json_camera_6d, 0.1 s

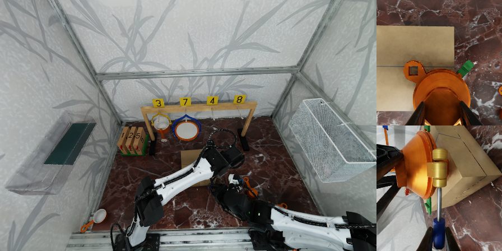R 106 285 718, -54 -18 82, 42 79 45, 12. L 110 194 747, -1 20 98, 99 -11 3, 42. Camera 869, -3 -65 -76
{"right": {"position": [0.106, 0.285, 0.718], "rotation": [0.727, -0.587, 0.355, 0.418, 0.789, 0.449], "gripper": 0.012}, "left": {"position": [0.110, 0.194, 0.747], "rotation": [-0.115, -0.973, 0.200, 0.993, -0.111, 0.030], "gripper": 0.042}}

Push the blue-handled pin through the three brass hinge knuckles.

{"right": {"position": [0.104, 0.287, 0.717], "rotation": [0.738, -0.584, 0.338, 0.419, 0.790, 0.448], "gripper": 0.000}, "left": {"position": [0.109, 0.196, 0.746], "rotation": [-0.103, -0.972, 0.213, 0.994, -0.096, 0.042], "gripper": 0.000}}
